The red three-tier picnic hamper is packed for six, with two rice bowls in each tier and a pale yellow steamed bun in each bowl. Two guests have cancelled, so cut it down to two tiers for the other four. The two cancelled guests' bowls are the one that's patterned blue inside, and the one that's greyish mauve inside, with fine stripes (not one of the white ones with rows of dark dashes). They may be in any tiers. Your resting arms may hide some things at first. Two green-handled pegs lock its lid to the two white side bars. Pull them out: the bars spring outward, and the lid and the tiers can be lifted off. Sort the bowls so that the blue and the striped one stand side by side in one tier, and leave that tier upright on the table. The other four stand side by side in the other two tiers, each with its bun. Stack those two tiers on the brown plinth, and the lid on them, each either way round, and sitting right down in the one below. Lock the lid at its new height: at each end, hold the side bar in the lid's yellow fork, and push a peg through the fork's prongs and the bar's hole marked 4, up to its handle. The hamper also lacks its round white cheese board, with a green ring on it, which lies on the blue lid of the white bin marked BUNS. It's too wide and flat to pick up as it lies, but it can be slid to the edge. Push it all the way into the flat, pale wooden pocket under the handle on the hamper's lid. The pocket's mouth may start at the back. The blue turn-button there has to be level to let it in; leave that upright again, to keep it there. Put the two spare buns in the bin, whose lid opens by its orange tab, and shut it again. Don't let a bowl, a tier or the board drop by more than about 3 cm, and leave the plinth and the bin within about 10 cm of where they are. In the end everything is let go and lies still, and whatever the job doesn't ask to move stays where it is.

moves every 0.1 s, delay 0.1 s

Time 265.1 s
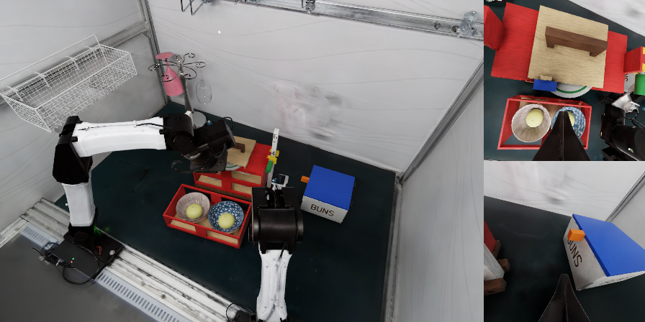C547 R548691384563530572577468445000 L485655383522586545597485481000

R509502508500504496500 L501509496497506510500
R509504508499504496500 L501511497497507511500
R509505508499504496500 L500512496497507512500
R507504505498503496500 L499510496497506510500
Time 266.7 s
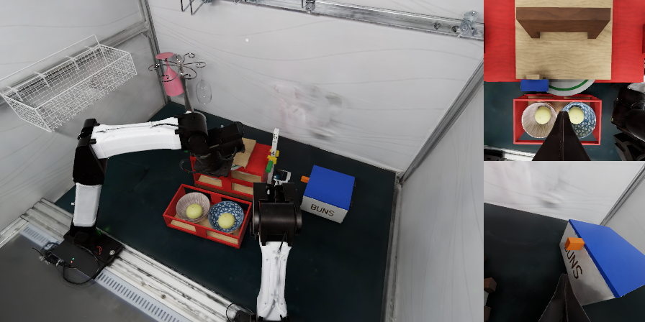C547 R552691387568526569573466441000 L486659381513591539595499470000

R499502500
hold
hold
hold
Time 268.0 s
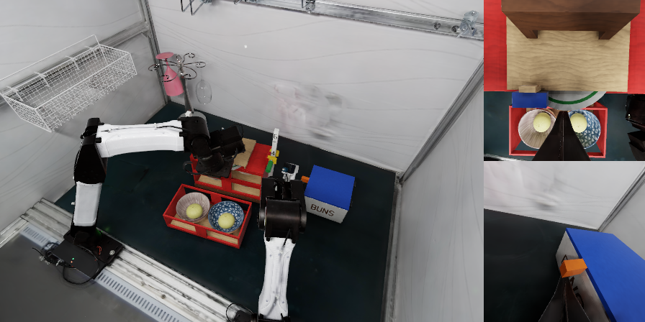C547 R560691395569526568572465440000 L486665386512591539596500471000

R497480503499497501500 L508503512
R497469502 L510499512
R499453503503498500500 L510497512
R501445502504498500500 L509497511
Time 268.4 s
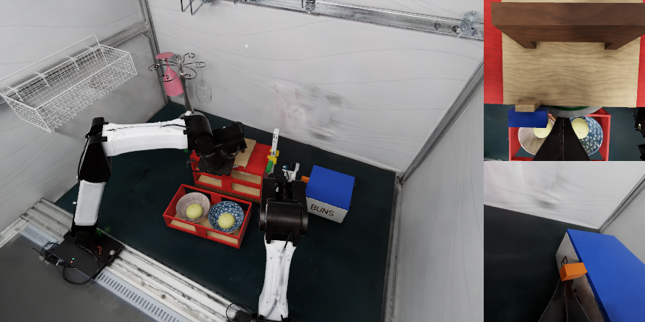C547 R559688394568530567573463442000 L488666389512592539596500471000

R501450503505498500500 L507498508
R506443503507498499500 L506499505
R509439503507499499500 L505500503
R509444503507499499500 L505499503
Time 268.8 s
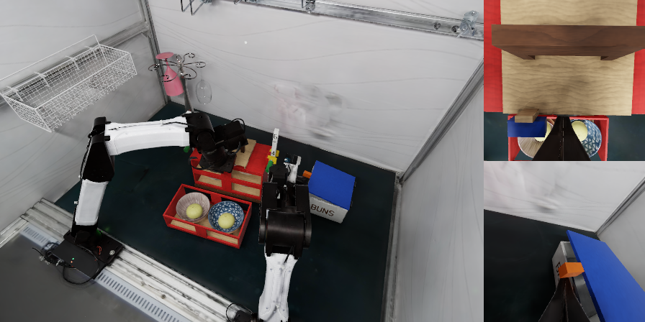C547 R560679393567532567574462445000 L488666390512592538595500470000

R514439501509499499500 L504499503
R518438499509499499500 L504499503
R516445499508499499500 L504499503
R521444495508500499500 L504499503
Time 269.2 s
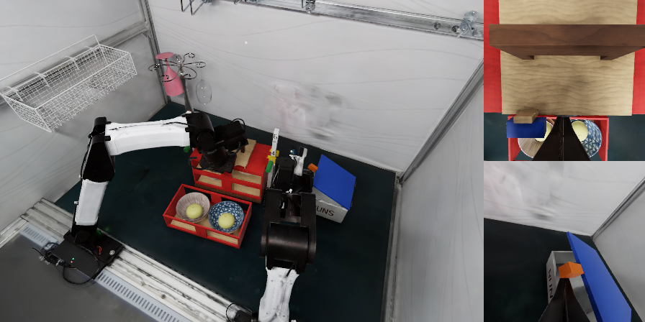C547 R564669392567532567574463444000 L488666390512592538595500470000

R525446492508499499500 L504499503
R521453492507499499500 L503498503
R527459487507499498500 L503498503
R531467484506499498500 L503498503
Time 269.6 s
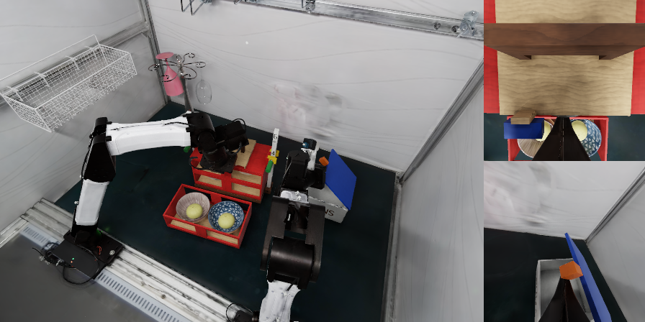C547 R572660389567531568574464444000 L489666390512592538595500470000

R526474485506499498500 L502498503
R529480481505499498500 L502498503
R527486481505498498500 L502498503
R523489482504498498500 L502498503
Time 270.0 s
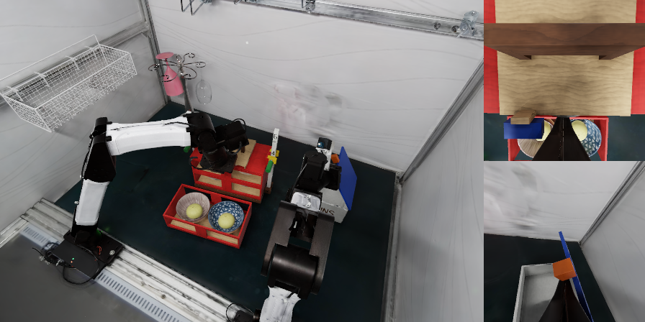C547 R582658384567530568574465442000 L489666390512592538595500470000

R524490482504499498500 L502499503
R519488485505497498500 L502498503
R518487486505497498500 L502498502
R517491486504498498500 L502499502
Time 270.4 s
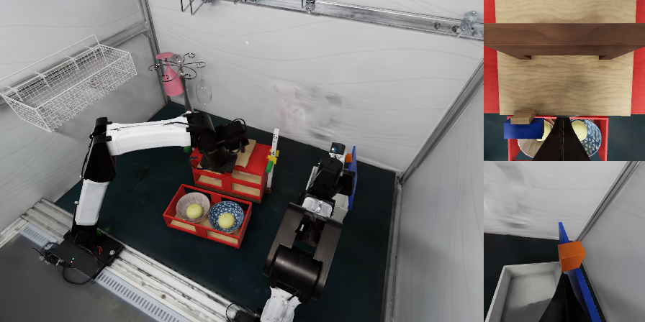C547 R589657381567528568574465442000 L489666390512592538595500470000

R510495489503498499500 L502499502
R508497490 L502499502
R507497490 L502499502
R508497490 L502499502
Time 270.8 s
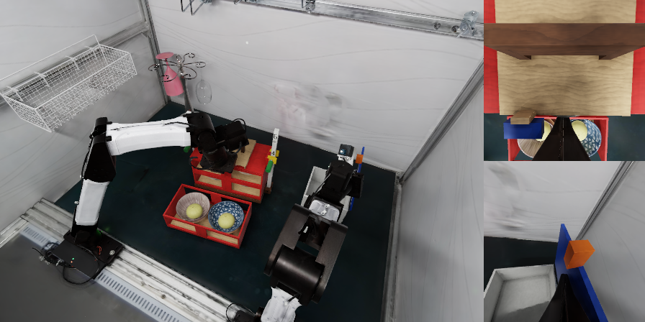C547 R593656379566527570575466442000 L489666390512592538595500470000

R509497490 L502499502
R509497490 L502499502
R509497490 L502499502
R507497491 L502499502
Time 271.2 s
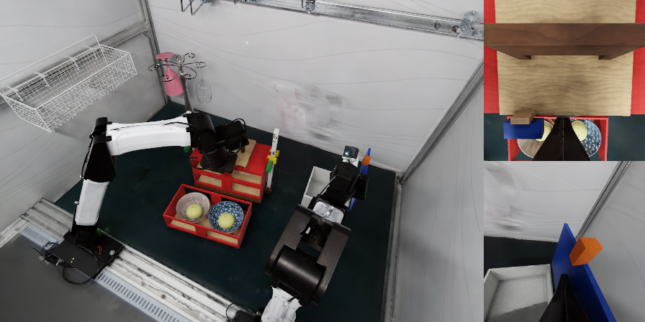C547 R595656377566527570575467442000 L489666390512592538595500470000

R505497493 L502499502
R502496495 L502499502
R502496495 L502499502
R501496495 L502499502
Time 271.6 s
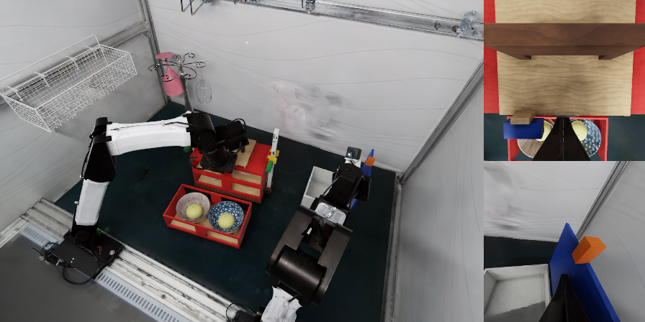C547 R596656377566527570575467443000 L489666390512592538595500470000

R501496495 L502499502
R501497495 L502499502
R501496496 L502499502
R500494498 L502499502
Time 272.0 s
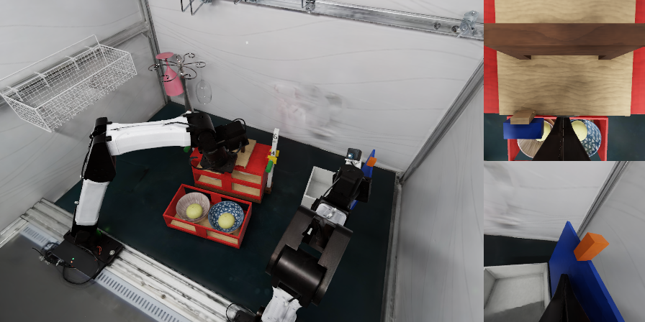C547 R596657376566528570575466443000 L489666390512592538595500470000

R500492499 L502499502
R500493500 L502499502
R500494501 L502499502
R500497501 L502499502
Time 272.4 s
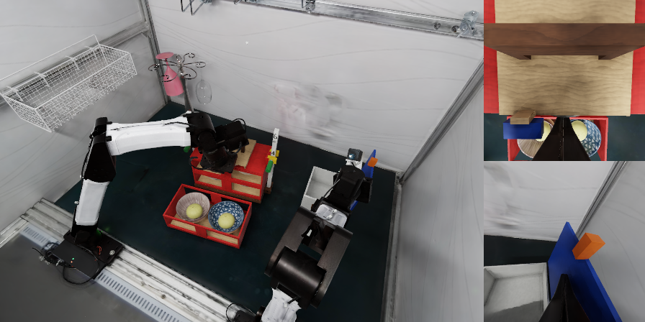C547 R597656375566527570575466443000 L489666390512592538595500470000

R499498501 L502499502
L501499502
L501499502
L501499502
R486498498 L498493492
R472495496 L495487483
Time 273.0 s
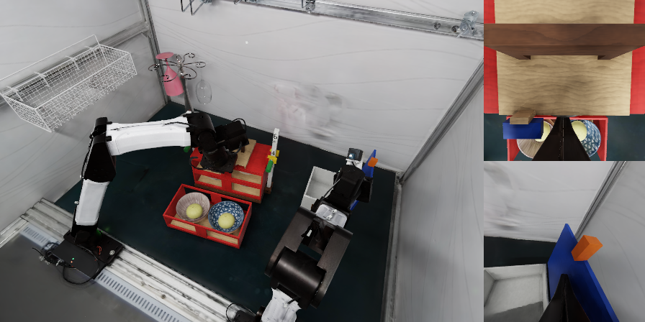C547 R595655374567526570574466442000 L489666390513592538595500470000

R460494494 L494476480
R454493496499500501500 L490465479501499499500
R468500496498501503500 L488465481
R470505496493501506500 L480463483498503501500
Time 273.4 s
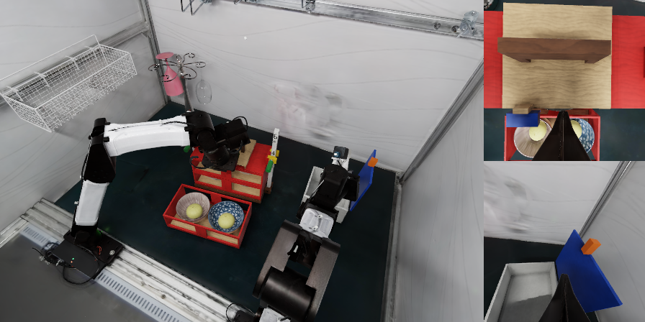C547 R582648374566522572574465443000 L492658390518589543596495471000

R468509497489500509500 L472462484497507504500
R471511497489500509500 L471466482496508505500
R470506500489499510514 L464466487495512506500
R473502501490500510505 L454470493494516508500
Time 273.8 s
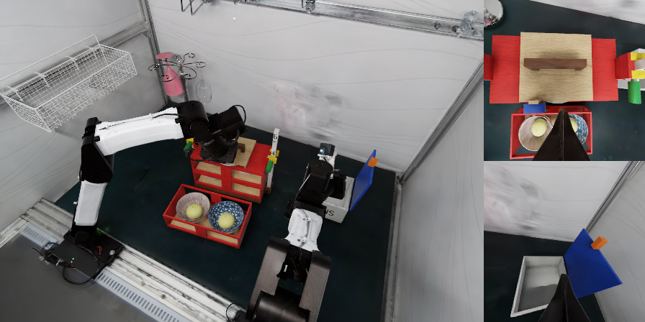C547 R573648373563531571577465446005 L490648391522587544594494465000

R472501502490499510500 L450474496493518510500
R467500502490498511500 L446478497493520510500
R466502500489498512505 L446485493492522510500
R465502500488498512505 L447492490492523510500
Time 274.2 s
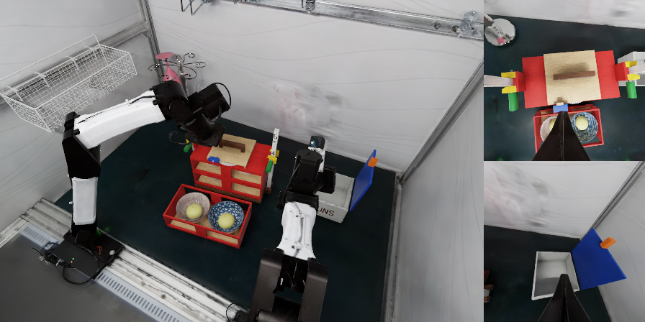C547 R563645376558540571581468451001 L478639399525587543589497455000

R463503499488498512510 L448493490492523509500
R461504498487498513509 L450494490493524507500
R461505497487498513505 L453494489493524505500
R460507496486498512514 L454495489494525504500
